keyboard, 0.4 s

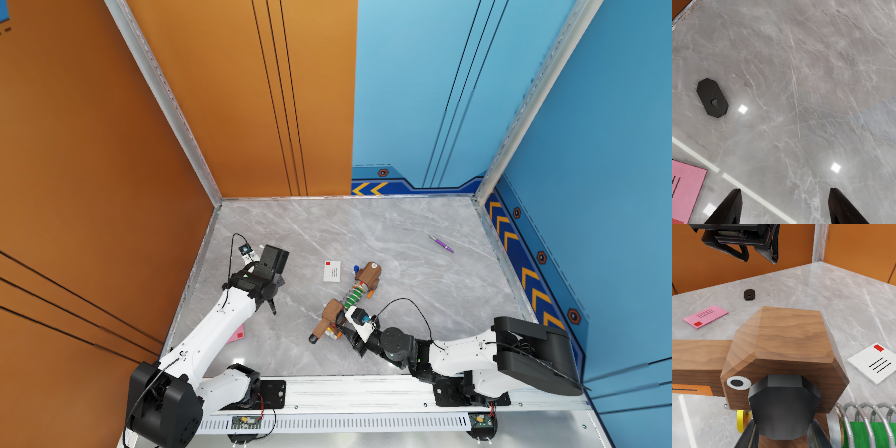R 8 779 272, -79 25 56, 58 1 82, 31. L -236 749 393, -32 78 54, 84 -3 54, 54. Camera 892, -1 78 63, 100 2 0

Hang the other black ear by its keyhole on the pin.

R> x31 L> a55 f64 w11 i2 q18 j2 z3
